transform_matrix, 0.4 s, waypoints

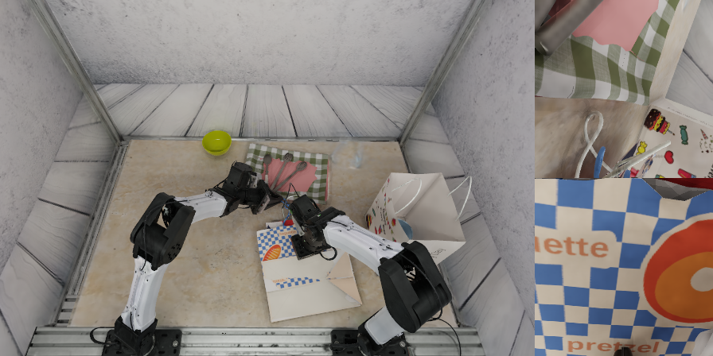R 251 -146 63, 12 7 -99, 33 -94 -3, 0. L 426 -68 71, 21 -85 -49, 29 -42 86, 4. Camera -102 -17 959, 57 -1 -82, 0 -100 1
right matrix: 0.937 0.329 0.120 0.251 0.322 -0.944 0.071 -0.146 0.136 -0.028 -0.990 0.063; gripper: 0.000
left matrix: 0.932 0.294 0.211 0.426 0.323 -0.418 -0.849 -0.068 -0.161 0.860 -0.485 0.071; gripper: 0.004

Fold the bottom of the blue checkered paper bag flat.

right matrix: 0.937 0.329 0.119 0.253 0.326 -0.944 0.045 -0.151 0.127 -0.003 -0.992 0.078
left matrix: 0.937 0.290 0.194 0.424 0.304 -0.404 -0.863 -0.071 -0.172 0.868 -0.466 0.077; gripper: 0.000
